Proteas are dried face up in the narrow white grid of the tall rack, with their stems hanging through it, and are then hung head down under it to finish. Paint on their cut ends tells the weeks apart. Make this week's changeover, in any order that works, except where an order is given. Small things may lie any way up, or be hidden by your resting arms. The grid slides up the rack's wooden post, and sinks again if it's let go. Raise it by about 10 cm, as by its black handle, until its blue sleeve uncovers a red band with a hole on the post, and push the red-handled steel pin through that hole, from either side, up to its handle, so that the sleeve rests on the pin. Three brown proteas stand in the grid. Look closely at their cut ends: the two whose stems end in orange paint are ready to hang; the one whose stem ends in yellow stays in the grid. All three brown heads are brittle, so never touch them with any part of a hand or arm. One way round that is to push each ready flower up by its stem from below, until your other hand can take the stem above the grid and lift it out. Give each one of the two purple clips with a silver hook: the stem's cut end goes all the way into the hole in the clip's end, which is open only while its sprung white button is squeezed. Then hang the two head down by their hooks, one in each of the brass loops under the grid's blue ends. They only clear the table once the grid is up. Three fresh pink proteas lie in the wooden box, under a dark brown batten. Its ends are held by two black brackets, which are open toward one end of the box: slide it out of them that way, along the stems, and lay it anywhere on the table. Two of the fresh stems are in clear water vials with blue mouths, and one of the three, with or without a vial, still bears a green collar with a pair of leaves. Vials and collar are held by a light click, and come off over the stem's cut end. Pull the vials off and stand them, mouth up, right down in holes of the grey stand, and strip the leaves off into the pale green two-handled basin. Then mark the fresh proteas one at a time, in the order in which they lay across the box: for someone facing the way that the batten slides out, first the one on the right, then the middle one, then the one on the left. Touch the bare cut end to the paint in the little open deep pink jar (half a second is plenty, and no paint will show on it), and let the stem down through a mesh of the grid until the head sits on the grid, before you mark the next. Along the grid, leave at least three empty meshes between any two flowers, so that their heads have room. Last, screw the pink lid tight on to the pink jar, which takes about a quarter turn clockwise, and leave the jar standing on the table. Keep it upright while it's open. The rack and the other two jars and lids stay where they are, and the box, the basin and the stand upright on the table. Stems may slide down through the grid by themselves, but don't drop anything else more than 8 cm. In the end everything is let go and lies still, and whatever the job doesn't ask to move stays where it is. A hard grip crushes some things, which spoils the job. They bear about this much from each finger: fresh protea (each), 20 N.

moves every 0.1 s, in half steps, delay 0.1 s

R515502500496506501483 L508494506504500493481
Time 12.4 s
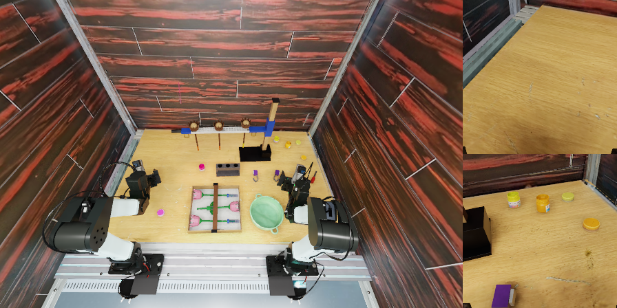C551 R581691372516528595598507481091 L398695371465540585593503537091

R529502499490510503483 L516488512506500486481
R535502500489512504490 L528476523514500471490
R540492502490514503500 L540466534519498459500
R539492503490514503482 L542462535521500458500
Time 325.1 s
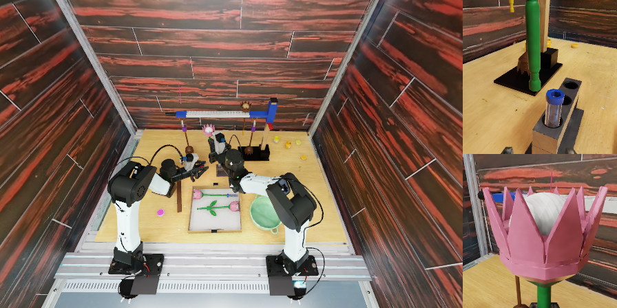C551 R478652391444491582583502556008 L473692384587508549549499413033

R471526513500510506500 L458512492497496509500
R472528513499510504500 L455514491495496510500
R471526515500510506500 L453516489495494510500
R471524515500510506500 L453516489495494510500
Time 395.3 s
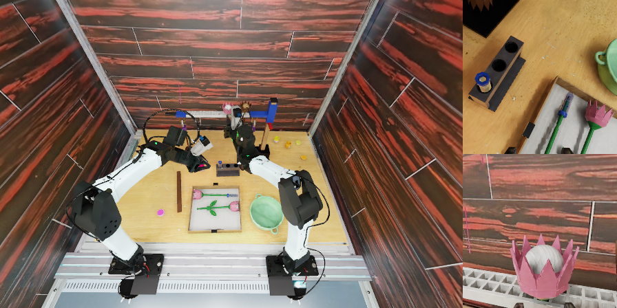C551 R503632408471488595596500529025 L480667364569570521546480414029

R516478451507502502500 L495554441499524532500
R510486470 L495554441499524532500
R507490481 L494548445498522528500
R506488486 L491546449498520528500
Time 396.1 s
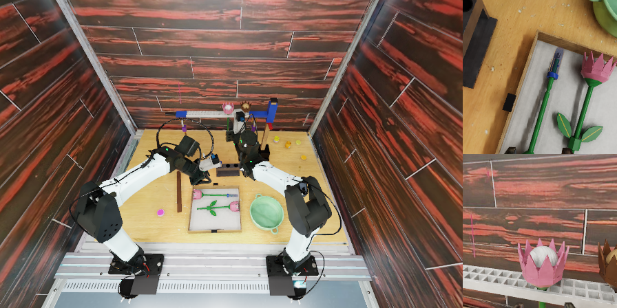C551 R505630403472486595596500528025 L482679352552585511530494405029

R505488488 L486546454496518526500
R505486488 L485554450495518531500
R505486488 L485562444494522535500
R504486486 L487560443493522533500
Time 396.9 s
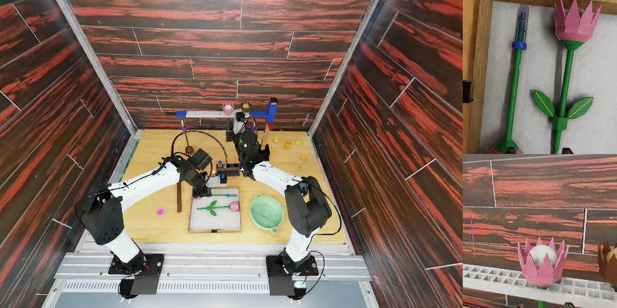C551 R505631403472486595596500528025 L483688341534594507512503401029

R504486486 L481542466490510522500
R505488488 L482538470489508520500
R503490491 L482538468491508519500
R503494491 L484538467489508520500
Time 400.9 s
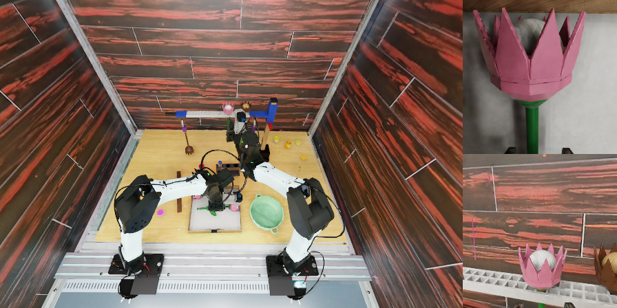C551 R505629401472484595596500528025 L495710334520598500503499400029

L512514507
L510512505
L508510506
L506506505
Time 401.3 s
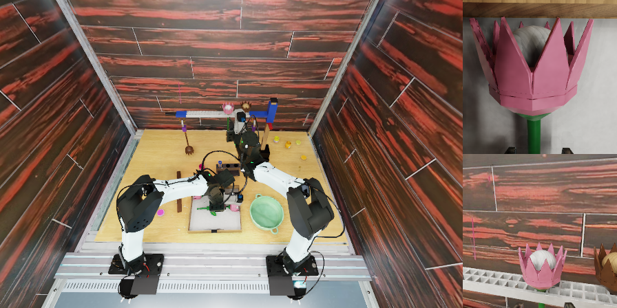C551 R505629401472484595596500528025 L496711335521598500503499400029

L506504505
L505504503
L505504503
L505504503
L503504503
L503504503
L503504503
L504504505
L506504505
L505504503
L503502503
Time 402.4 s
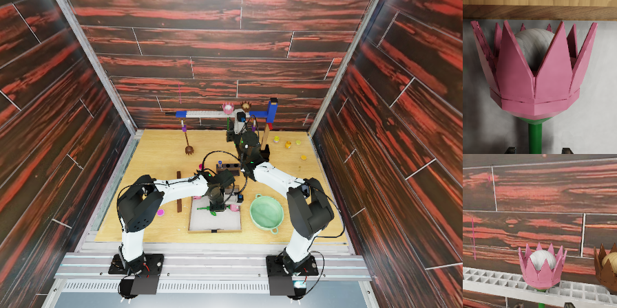C551 R505629401472484595596500528025 L496711335521598500503500400029

L503502503
L503502503
L503502503
L503502503
L503502503
L503502503
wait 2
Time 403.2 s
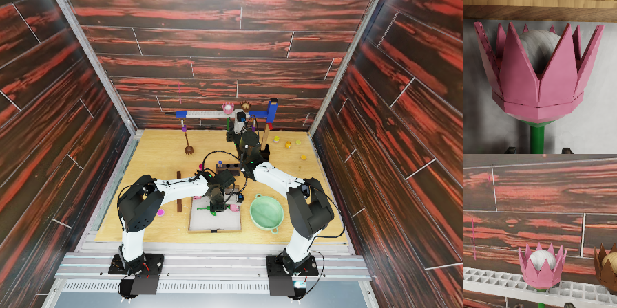C551 R505629401472484595596500528025 L496712335521598501504500400029

hold
hold
hold
L502498499500500500479
L502498499500500500479
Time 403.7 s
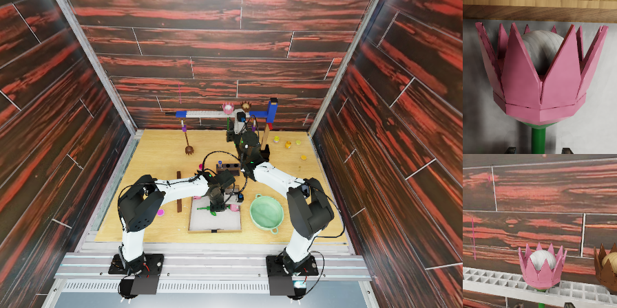C551 R505629401472484595596500528025 L496712335521598501505500400019

L502498499500500500489
hold
hold
hold
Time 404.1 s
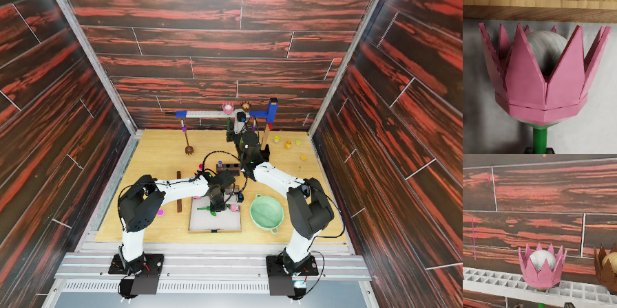C551 R505629401472484595596500528025 L496712335521598501505500400008

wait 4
R514506491496500501500 L500482500
R528510481494502502500 L501466502
R553520455489502505500 L501436502
R570520435486502510500 L501412502
R589522421483504513500 L497396505501498496500
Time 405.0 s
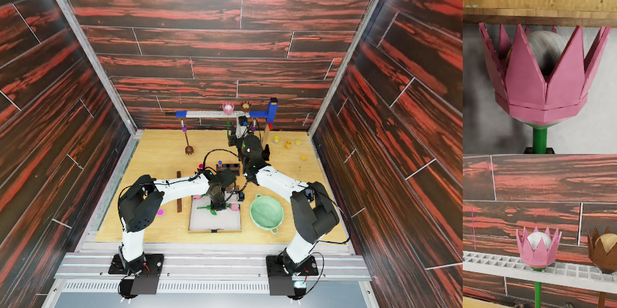C551 R511633395472490596596501528025 L497707336520598500505499400008

R594524419482504516500 L494386506501496491500
R594532417477504515500 L503386524499486475500
R590544418475502514500 L509392537495476462500
R581548423475500514510 L509410543491470457500
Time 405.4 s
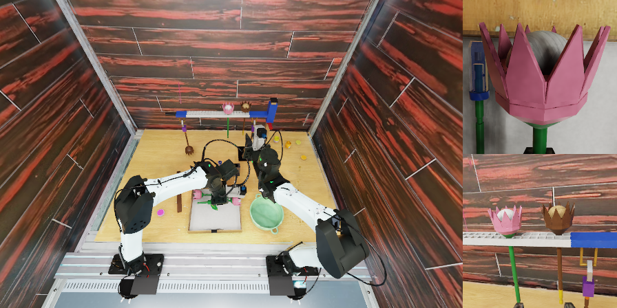C551 R527636380477496597597509523025 L499694338526597501508499400008

R574552427474498512510 L509420543491468457500
R545554430472496513505 L516430533494476460500
R522554428472496511500 L520434525497482463500
R493560429466496512500 L521430527498482461500
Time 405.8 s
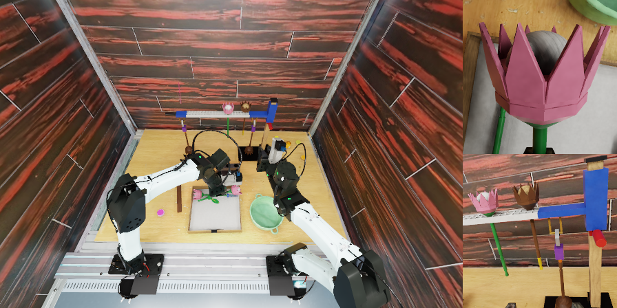C551 R538640367479502598596517520035 L499688343538592500522491403008

R476566430462500514500 L519424534500480458500
R468568443462504514500 L521412548497472451500
R472570456462510512500 L523404556498468444500
R477570467463514509500 L534394571495462435500
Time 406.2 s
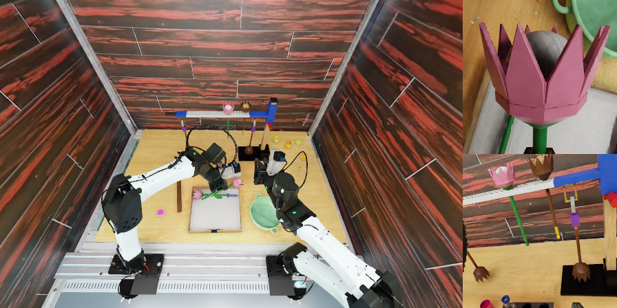C551 R531646355473514595594526522035 L501682349552585504533484407008

R477564472464514511500 L544386581493458429500
R476550476468516512500 L559384591495458428500
R475540478471516513500 L567384597496462432500
R481522485479514513500 L567396590498470440500
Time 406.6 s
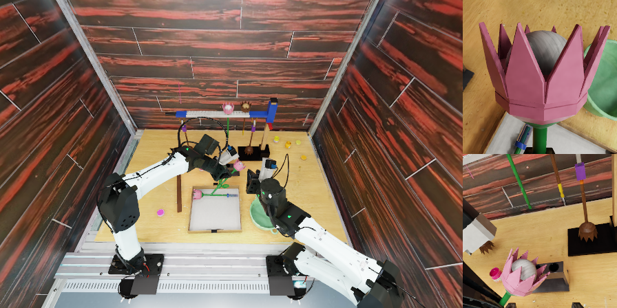C551 R525656350474530592593533515035 L507672360571569514547469417008

R489512493485514511500 L564408587501476448500
R482516495483514512500 L548430567502482460500
R465520494479512513500 L536442550503488470500
R450522501477510513500 L521448533506494477500
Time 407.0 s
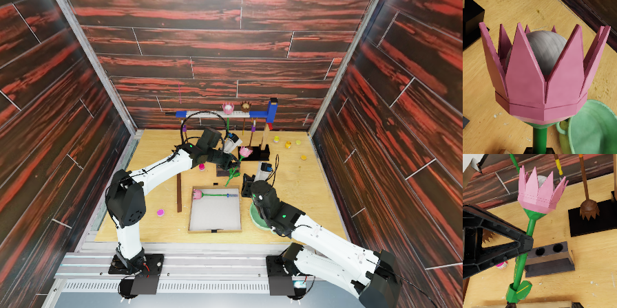C551 R520659347476538589592538509035 L515665369579558520550458424008

R449522511477512513500 L514452525509498481500
R463516516483512512500 L508458519510500484500
R473508515488510510500 L507462515510500486500
R486500510494508508500 L505464515511502488500
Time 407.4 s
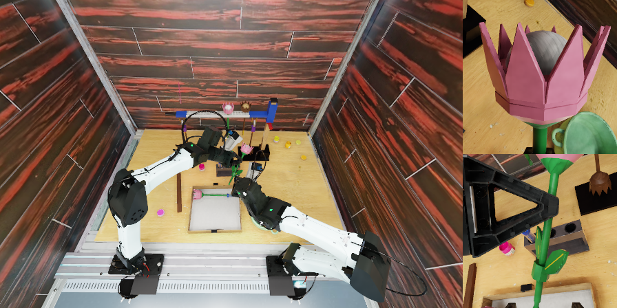C551 R513664348476546586591542503035 L516664370580556521550456426008

R492492509498506507500 L505464515511502488500
R496490507499506504500 L505464515511502488500
R496490507 L505464515511502488500
R496490507 L505466515511502488500
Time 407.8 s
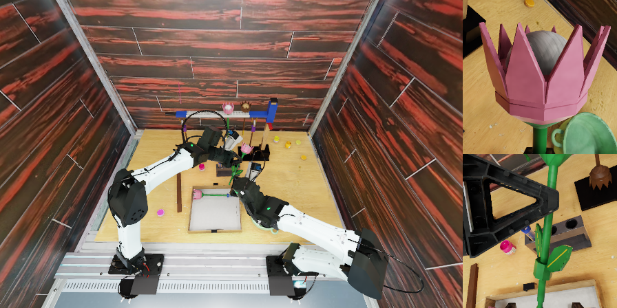C551 R512664348477546585590544501035 L516664370580556521550455426008

R496492507 L504466513511502488500
R498492507 L504466513511502488500
R498492507 L504466513511502488500
R498492507 L504466513513502488500
R498492507 L505466515513502488500
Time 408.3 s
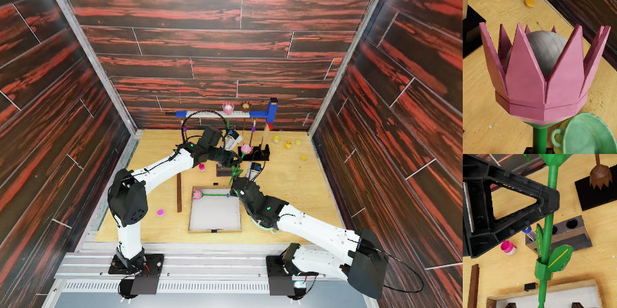C551 R512664348476546585590544501035 L517663371581555521550455426008

R498492507 L502470514512502490500
R498494507 L501474510508502493500
R499496504 L499476511508502493500
L499476511508500493500
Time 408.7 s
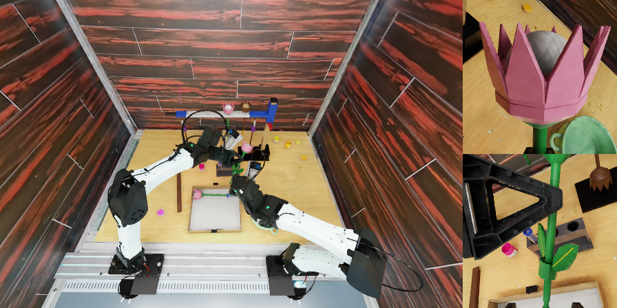C551 R512663349477546586590545500035 L517662371582554522549456425008

L499476511508500493500
L499476511508500493500
L499476511508500493500
L499476511508500493500
L499478509506500494500
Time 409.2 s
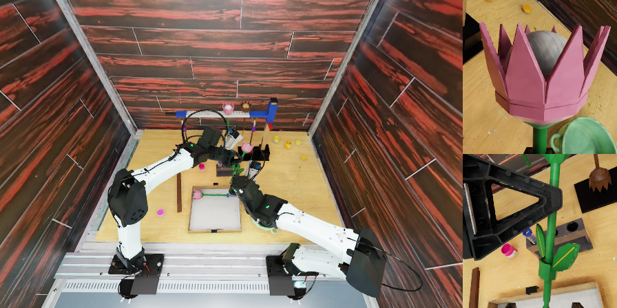C551 R512663349478546586590544499035 L517662371582553522549456425008

L498480507506500494500
L497484505
L499488502
L498490501
